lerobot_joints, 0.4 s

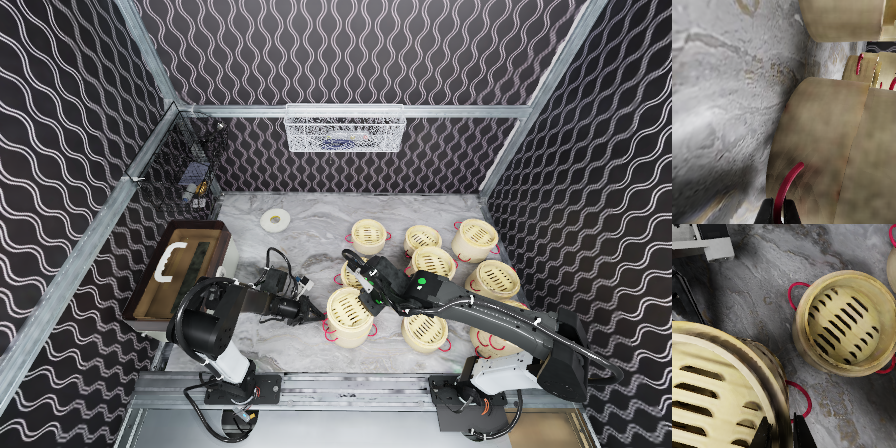R joints 57 80 63 -41 8 9, 216 -26 158, 39 36 -85, 70 -72 2, 14. L joints -8 94 26 -2 60 -22, 195 104 28, -6 -88 -48, -1 -48 88, 7. Camera -115 57 895, 62 0 -79, 0 -100 0
{"right_j1.pos": 56.7, "right_j2.pos": 79.8, "right_j3.pos": 62.8, "right_j4.pos": -41.0, "right_j5.pos": 7.9, "right_j6.pos": 9.5, "right_grip.pos": 15, "left_j1.pos": -8.4, "left_j2.pos": 94.3, "left_j3.pos": 26.0, "left_j4.pos": -2.2, "left_j5.pos": 60.3, "left_j6.pos": -21.8, "left_grip.pos": 8}

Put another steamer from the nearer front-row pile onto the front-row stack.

{"right_j1.pos": 56.9, "right_j2.pos": 81.5, "right_j3.pos": 62.8, "right_j4.pos": -40.8, "right_j5.pos": 8.2, "right_j6.pos": 9.6, "right_grip.pos": 0, "left_j1.pos": -8.4, "left_j2.pos": 94.3, "left_j3.pos": 26.0, "left_j4.pos": -2.2, "left_j5.pos": 60.3, "left_j6.pos": -21.8, "left_grip.pos": 5}
